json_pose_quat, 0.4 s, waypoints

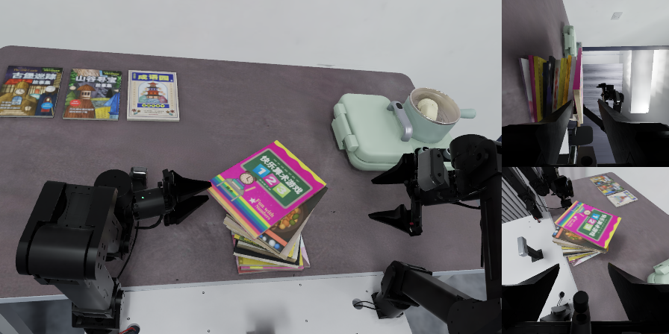R 135 -216 244, 30 66 -69, 91 -41 0, 87. L 210 109 161, 22 -98 1, -1 1 100, 46. Camera -251 201 839, 60 -23 -77, -14 -97 18
{"right": {"position": [0.135, -0.216, 0.244], "rotation": [0.216, -0.772, -0.497, -0.331], "gripper": 0.087}, "left": {"position": [0.210, 0.109, 0.161], "rotation": [0.706, 0.700, 0.074, 0.084], "gripper": 0.046}}

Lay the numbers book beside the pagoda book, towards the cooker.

{"right": {"rotation": [0.217, -0.772, -0.498, -0.332], "gripper": 0.088}, "left": {"position": [0.206, 0.109, 0.154], "rotation": [0.702, 0.704, 0.083, 0.074], "gripper": 0.045}}
